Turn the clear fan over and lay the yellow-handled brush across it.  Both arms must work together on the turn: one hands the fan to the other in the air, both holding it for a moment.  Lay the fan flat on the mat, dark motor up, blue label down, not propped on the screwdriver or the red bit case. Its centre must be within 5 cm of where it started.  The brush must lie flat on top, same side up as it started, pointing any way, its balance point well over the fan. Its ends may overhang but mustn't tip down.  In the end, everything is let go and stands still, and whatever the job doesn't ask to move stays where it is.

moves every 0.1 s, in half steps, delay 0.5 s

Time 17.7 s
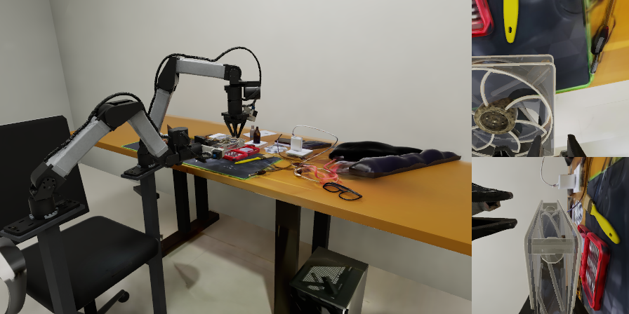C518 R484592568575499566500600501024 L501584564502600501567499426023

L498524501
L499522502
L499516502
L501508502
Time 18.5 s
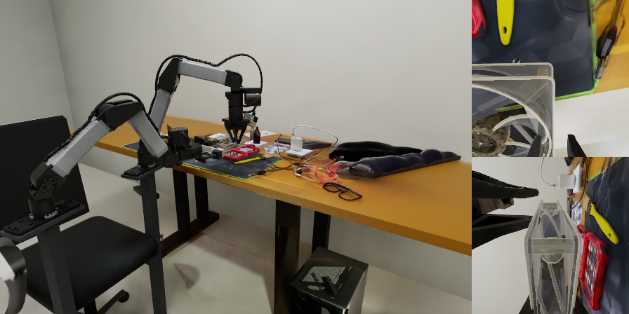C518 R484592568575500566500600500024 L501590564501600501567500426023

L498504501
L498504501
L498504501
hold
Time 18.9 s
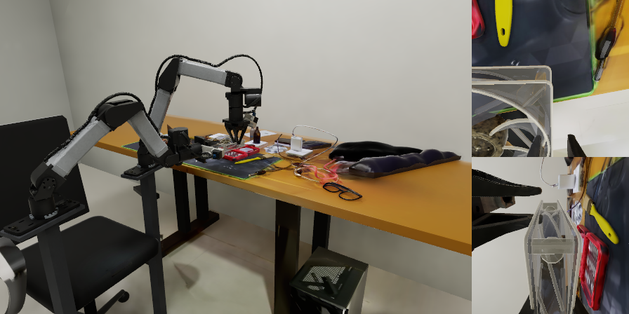C518 R484592568575500566500600500024 L502590564502600501568500426023

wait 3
L500500500500500500477
L500500500500500500477
L500500500500500500492
hold
hold
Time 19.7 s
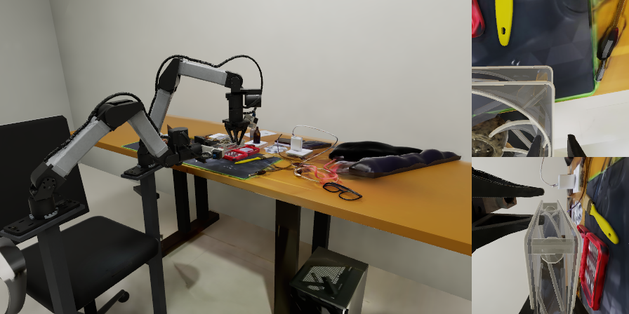C518 R484592568575500566500600500024 L501591564501600501568500426023

hold
hold
hold
hold
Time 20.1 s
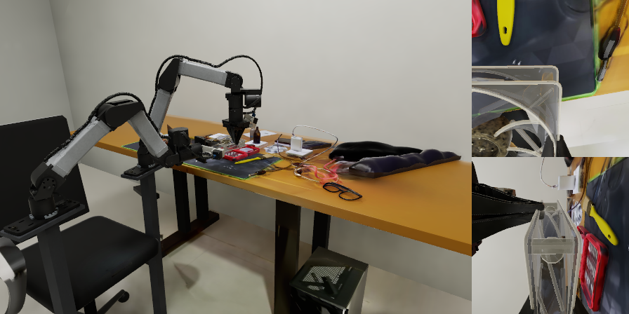C518 R484592567576500565500600500024 L501591564501600502568501427005

hold
R498500499500500500540
R497500497500500500540
R489502489500500500540
R479508480498500501515
R469506471497500503509 L478504521498496501496
R461490467 L458510542498492501496
R460466464 L442512561498490501496
R473444476506502491500 L461490554500492494496
R472438474507502489500 L473492547499494487496
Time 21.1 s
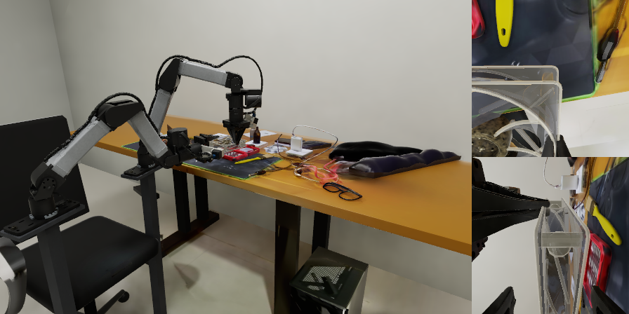C518 R483592567575498566501600501069 L502591564502600502568500427005

R465448468506502491500 L476508543499494487496
R454460456503502495500 L464528548500494492496
R469460469503502495500 L476518541500494492496
R493458465498506501500 L495528528501498488496
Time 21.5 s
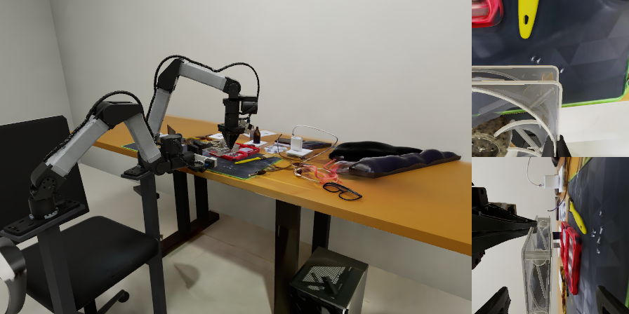C518 R476599561575505566497600497075 L494597570494600501571505430005

R511460458491510510500 L508538517502502486496
R515468452488510515500 L507546512502502486496
R515484436479514523500 L509548513501500488496
R510506424472516534500 L516550510501500488496
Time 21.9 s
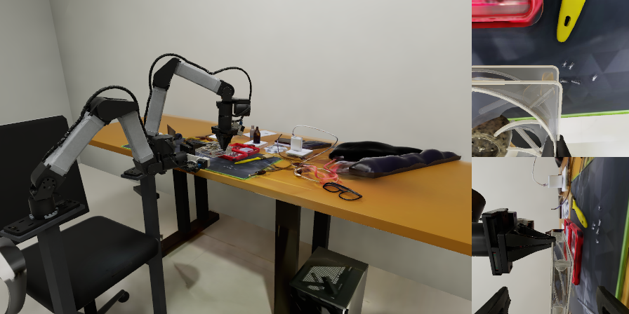C518 R470598556575503566498600498075 L487602577494600500574505433005

R497524412468516543500 L518534509501500490496
R488528406467516545500 L517518507500500492496
R486530430474512536500 L513502506500500494496
R475538431474510536500 L511500505
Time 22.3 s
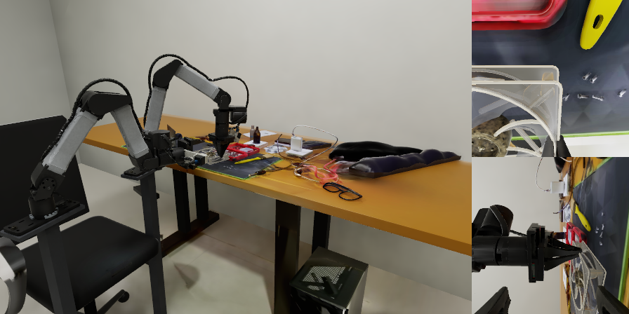C518 R470592550577505563496600497075 L484610579495600500575504434005

R466542425473512538500 L503500505
R463536430476510535500 L501498504
R461522423479512534500
R457522422479512534500
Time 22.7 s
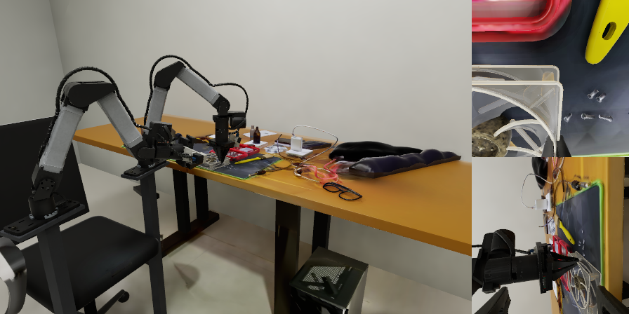C518 R472591537580523556481597487075 L486616579498600500575502434005

R450528422478512536500
R450528431481510532500
R454528440482508528500
R456528449484508527500
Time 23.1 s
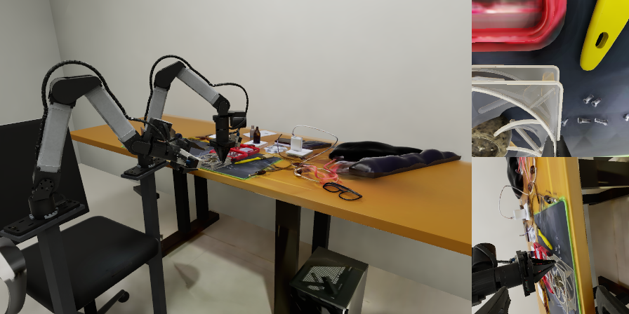C518 R468594528578539549467592479075 L487616580500600500575500434005

R462522457486506521500
R466514464489506518500
R470512467490506516500
R473508468490506514500
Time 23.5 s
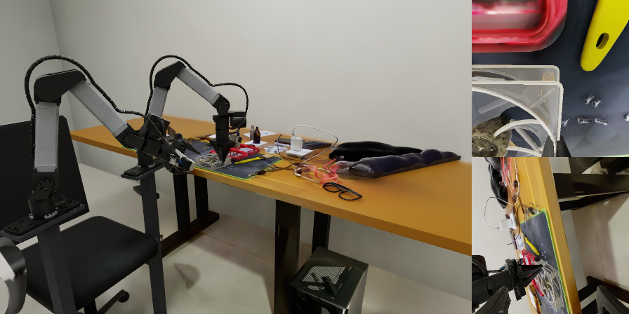C518 R464595519575551542455586475075 L487616580500600500575500434005

R473508468490506514500
R474508466490506514500
R475508469491506512500
R478506473493504511500
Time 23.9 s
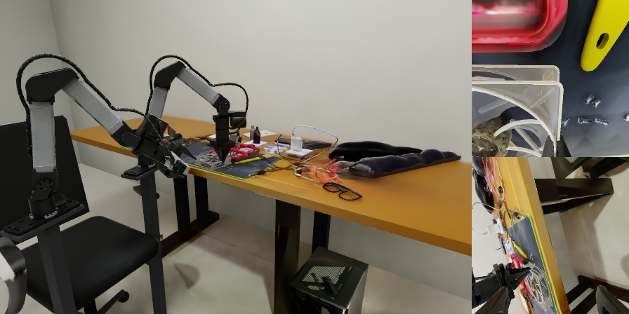C518 R460598514571558539448581473075 L486616580500600500575500434005

R480506480494504509500
R484502483494504507500
R483502485494502507500
R485500486495502505500
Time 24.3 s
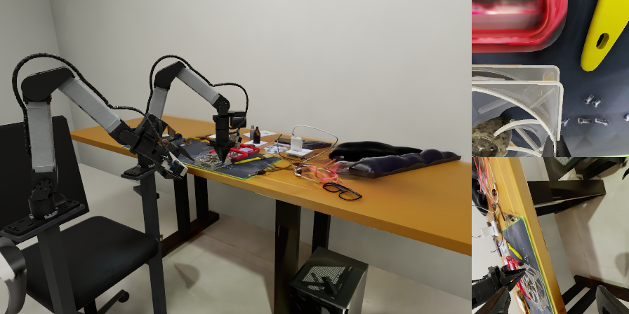C518 R459598512570561537445579472075 L486616580500600500575500434005

R487500486495502505500
R490504489495502503500
R496506493
R498506493
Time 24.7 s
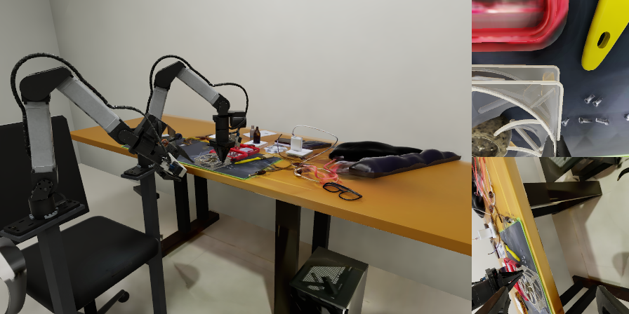C518 R458599511569563536444577471075 L486616580499600500575500434005

hold
hold
hold
hold
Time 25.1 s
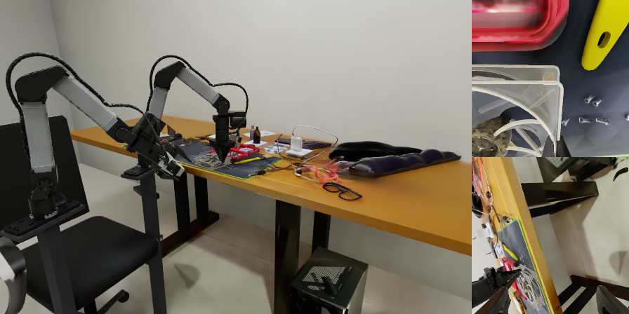C518 R456599509568565535442576470075 L486616580499600500575500434005

hold
hold
hold
hold
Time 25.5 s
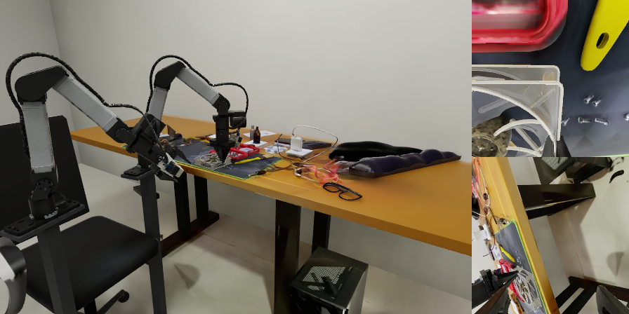C518 R456599509567566534442575470075 L486616580500600500575500434005

R501498502
R502498501
R504498501
R503496503
R501498502
hold
hold
L500500500500500500528
L500500500500500500528
L500500500500500500520
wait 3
L503448503
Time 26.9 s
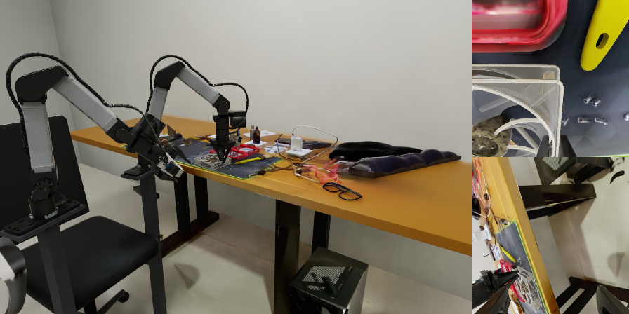C518 R456599509568565534442576470075 L487616580500600500575500434021

L509394505
L550380528501514498500
L581392547501528498500
L597444561498538506500
L600500566498546516500
L575530551496544522500
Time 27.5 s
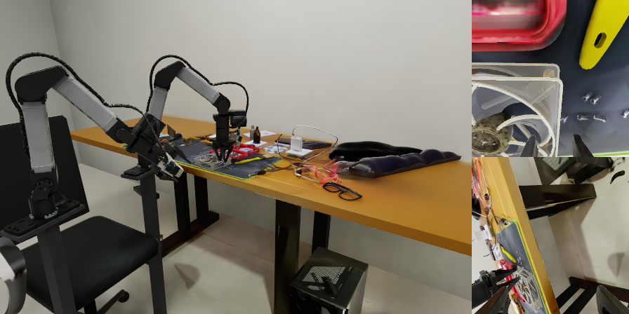C518 R456599509568565534442576470075 L487613580499600500575501434031

L556526538497540518500
L521512516496528514500
L499504502497518510500
L485506494497510510500
